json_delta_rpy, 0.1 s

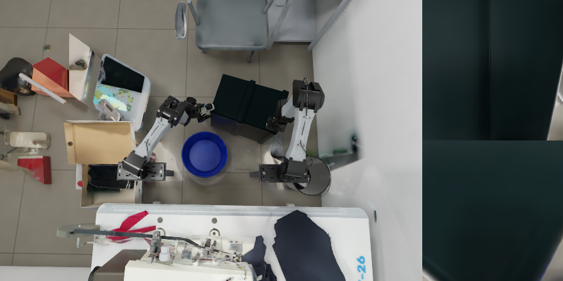R -378 -16 365, -23 80 -56, 96 29 2, 48. L -268 353 438, 1 5 -100, 30 95 5, 0. Camera 18 -6 1705, -16 0 -99, -2 100 0

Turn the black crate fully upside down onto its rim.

{"right": {"grip": 0.47}, "left": {"position": {"x": 0.4, "y": 0.0, "z": -0.6}, "rotation": {"roll": -0.3, "pitch": -0.1, "yaw": 0.0}}}
